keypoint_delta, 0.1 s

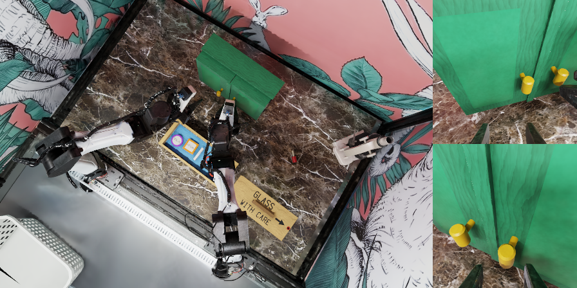R 43 1090 265, 18 39 90, 98 0 -20, 35. L -75 1065 296, 73 38 58, 62 0 -78, 33. Camera 1229, 0 99 12, 100 0 0

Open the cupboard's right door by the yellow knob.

R502501511496496502504496500 L500500500503500497497500504
